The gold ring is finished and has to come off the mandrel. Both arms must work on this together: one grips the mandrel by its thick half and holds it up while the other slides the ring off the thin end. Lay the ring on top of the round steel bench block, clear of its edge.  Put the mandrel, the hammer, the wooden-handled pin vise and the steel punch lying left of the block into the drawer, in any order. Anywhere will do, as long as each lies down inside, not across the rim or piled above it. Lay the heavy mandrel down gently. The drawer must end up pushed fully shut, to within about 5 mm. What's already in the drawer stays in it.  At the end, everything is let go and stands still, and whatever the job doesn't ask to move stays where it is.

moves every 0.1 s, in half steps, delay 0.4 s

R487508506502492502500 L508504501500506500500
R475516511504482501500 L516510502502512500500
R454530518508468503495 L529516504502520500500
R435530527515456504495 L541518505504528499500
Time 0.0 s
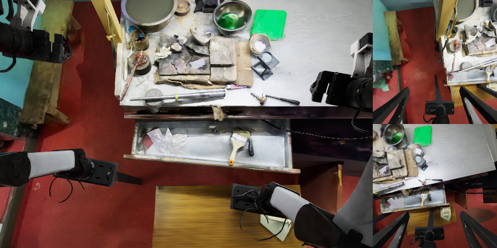C573 R590623308510588546598500480095 L413627338507590543599498486095

R426528532521450505493 L549514506508532499500
R424524538523448507495 L551512505510534497500
R425524542525446507494 L551510507510534497500
R423524544525444507500 L551510507512534496500
R421524543525444507494 L553510507510534497500
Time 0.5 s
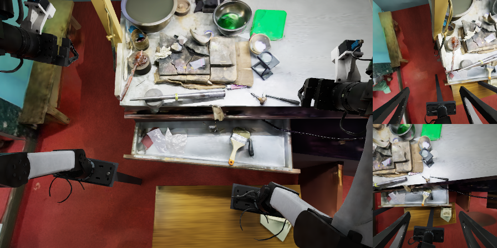C573 R584631309501589545600502493090 L417631339510591541598499478095

R419522543527444507500 L553512507510536497500
R419520541527444509494 L553510507510536497500
R418520539527444509500 L553512507509536495500
R418520539527444509494 L553514507509536495500
R418526539526442511500 L553514507509536495500
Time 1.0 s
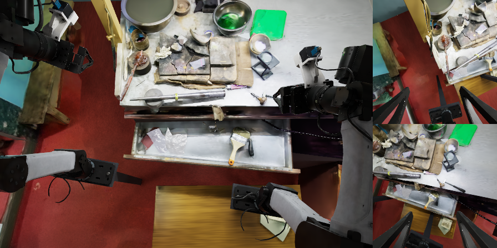C573 R570641314481586548597507525081 L425636340518590540591499460095

R419530541524442511494 L553514507507536495500
R418532539522444511500 L553516507507536495500
R416530537522442511494 L556518509505536495500
R416530535522442511500 L555522507505536495500
R418530533522442511494 L555522507505536495500
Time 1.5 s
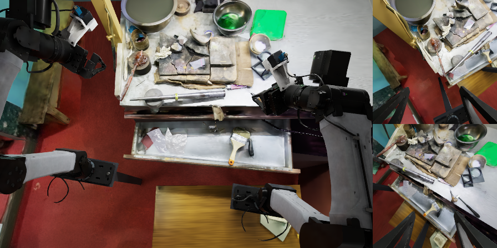C573 R556649320462579547583507555072 L434640341527588538581500442095

R417534529522444513500 L555522507505536495500
R417534525522444513494 L555520507505536495500
R417534525522442513500 L555520507505536495500
R417532525520442514494 L555520505505536495500
R417528527520442516500 L555522503505536495500
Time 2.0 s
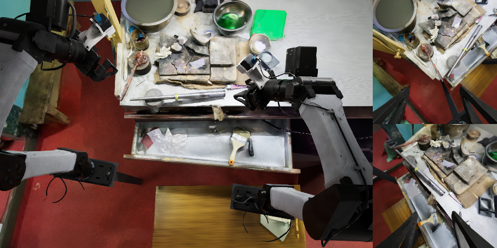C573 R541659327443574536557505582062 L443645342535587534566502425095

R415518531524444515494 L555522503503536496500
R421512530524446517500 L553520503503536496500
R438502520520458516500 L540514501503528494500
R449500515516464514500 L536508499503524494500
R453498510514468512500 L534506500503522494500
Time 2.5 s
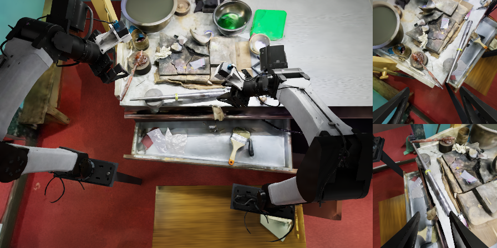C573 R527671331430569518527501596054 L452650344541586528550504414095

R453500510512468513500 L534510498501522494500
R458504503506472511500 L532510498499520496500
R467502498501478510500 L526506497499516496500
R473500495499482510494 L524502495499514494500
R475498495499484510494 L524500497499512494500
